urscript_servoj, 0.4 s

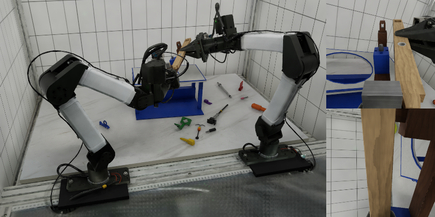R joints 20 75 64 -10 -37 68, 338 -72 310, 49 83 -28, 0 -32 -95, 12. L joints -70 68 32 37 -44 -15, 228 14 270, 89 -45 1, -44 -86 27, 24. Camera -759 259 685, 85 -19 -49, -22 -98 0
servoj([0.3566, 1.3047, 1.1156, -0.1699, -0.6525, 1.1809]) # right
rq_move(222) # right
servoj([-1.2169, 1.1807, 0.5581, 0.6407, -0.7607, -0.2603]) # left
rq_move(188) # left

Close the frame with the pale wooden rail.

servoj([0.3647, 1.3055, 1.1169, -0.1458, -0.6298, 1.2046]) # right
rq_move(255) # right
servoj([-1.2237, 1.1859, 0.5509, 0.6427, -0.7151, -0.2595]) # left
rq_move(255) # left
